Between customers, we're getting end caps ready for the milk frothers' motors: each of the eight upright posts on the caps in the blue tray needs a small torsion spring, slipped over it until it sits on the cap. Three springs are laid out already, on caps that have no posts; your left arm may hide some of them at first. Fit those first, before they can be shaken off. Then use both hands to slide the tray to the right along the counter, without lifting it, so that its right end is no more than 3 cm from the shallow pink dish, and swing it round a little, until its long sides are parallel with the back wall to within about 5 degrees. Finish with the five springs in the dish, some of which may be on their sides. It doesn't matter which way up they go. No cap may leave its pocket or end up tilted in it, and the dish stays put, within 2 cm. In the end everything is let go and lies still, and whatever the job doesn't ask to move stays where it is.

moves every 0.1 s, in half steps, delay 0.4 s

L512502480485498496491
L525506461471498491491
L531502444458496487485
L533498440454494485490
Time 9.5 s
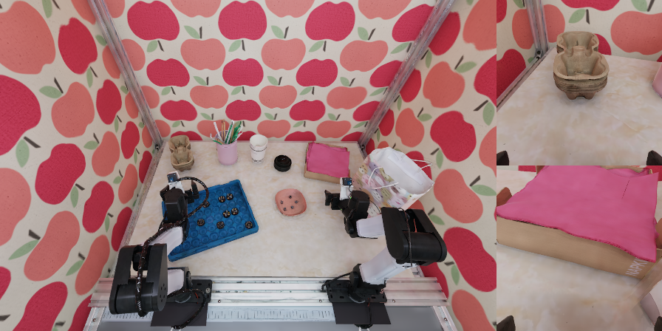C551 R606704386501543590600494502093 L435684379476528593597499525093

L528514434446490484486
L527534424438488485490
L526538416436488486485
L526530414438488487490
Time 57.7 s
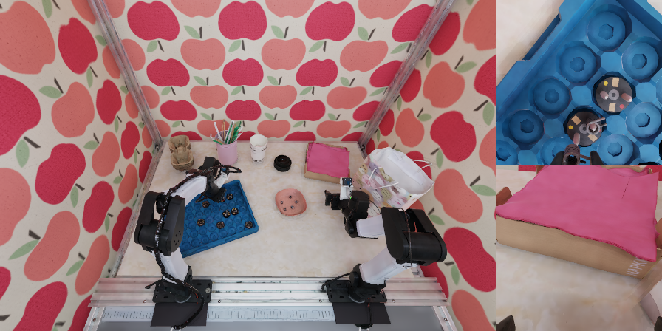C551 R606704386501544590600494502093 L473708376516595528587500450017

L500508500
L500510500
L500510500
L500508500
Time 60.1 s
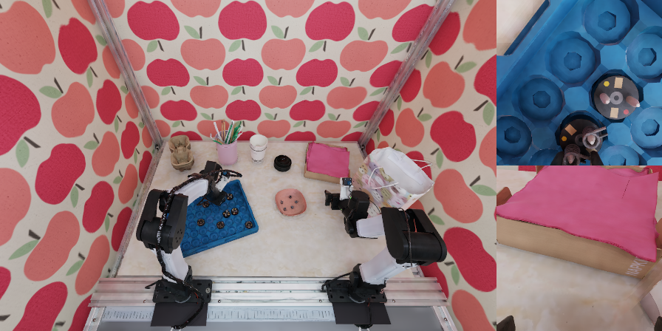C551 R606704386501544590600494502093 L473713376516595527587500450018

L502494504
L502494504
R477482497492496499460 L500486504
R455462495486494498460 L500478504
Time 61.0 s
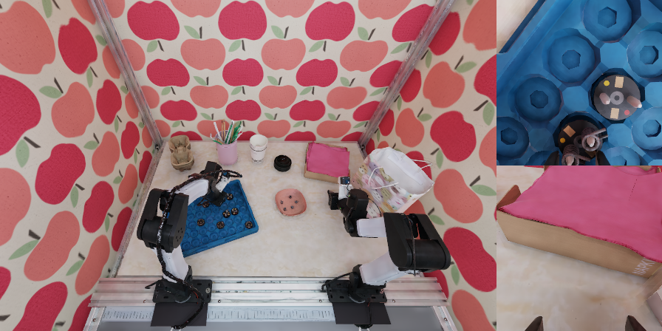C551 R602701386498545589600494505052 L473713375516595527587500450024

R426498487480502498500 L474448481502482500522
R432494488482504498500 L462466470498474500512
R432496488480506498500 L442478457496468500500
R430500486477506497500 L425486447494464501500
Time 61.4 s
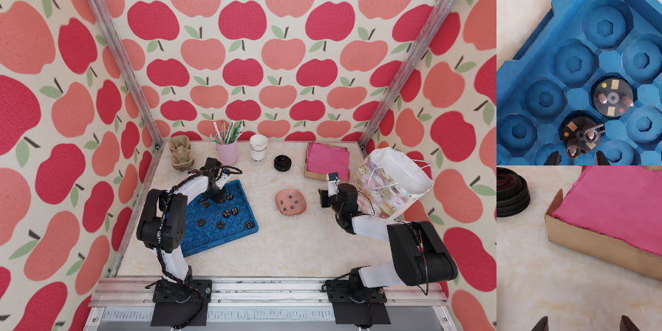C551 R587700384493555583599493513047 L474707377516595527587500451034

R430506486477504497500 L416486442494464501500
R431516482475504495500 L419482443496464500500
R433520480473504493500 L421484443496466500500
R431516482475504493500 L422490441494466501500
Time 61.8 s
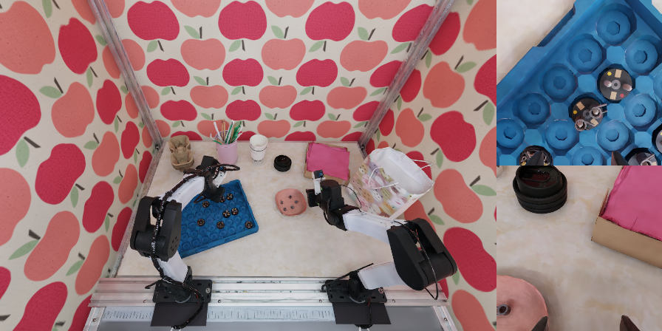C551 R574698383490559580598493517047 L470704373514595529591499460045

R429512482475504493500 L422494441494466501500
R429512482477504493500 L424498441494466501500
R431514480475504493500 L424498439494468501500
R431516480475504491500 L426500438494468501500
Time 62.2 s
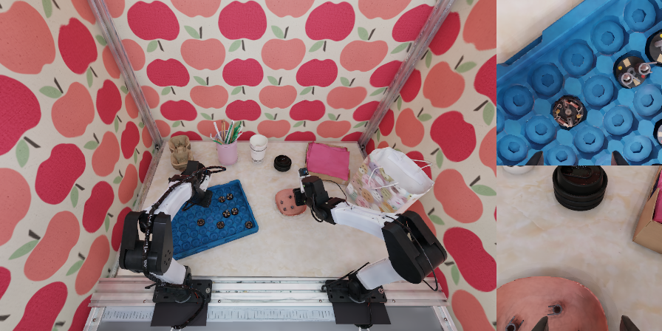C551 R560697382487566574597494522047 L457702366508595529597499477045

R433514480475502491500 L426502438494468501500
R433514480477502491500 L428506438494470501500
R435514478476502489500 L428508438494470501500
R433516476476500489500 L430510440494470501500
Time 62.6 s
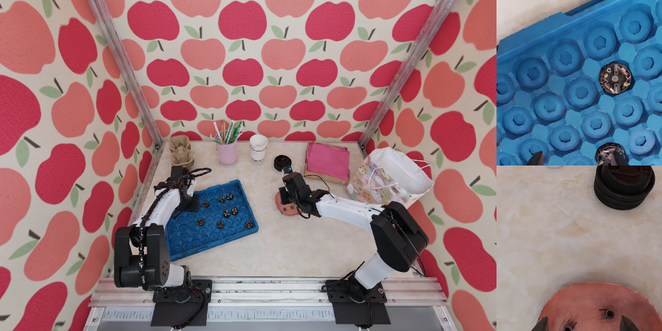C551 R544697381485573567597496526047 L445701359503596529600499495045

R433516476474500489500 L432510440494472501500
R432516474474500489500 L443510446494474501500
R432516474474500489500 L454510453494474501500
R438518471474498489500 L465508462494476501500
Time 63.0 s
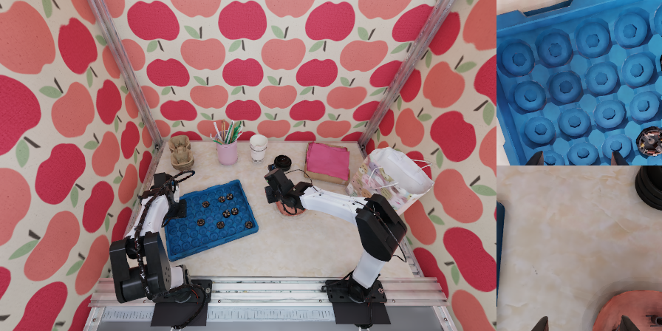C551 R530696380484578560596497529047 L433702351498596527599499513045

R462522470476500489500 L476506469496482500500
R476532471476498489500 L485510476496488500500
R485540474476498489500 L491516479498494500500
R483542478478498489500 L494518483
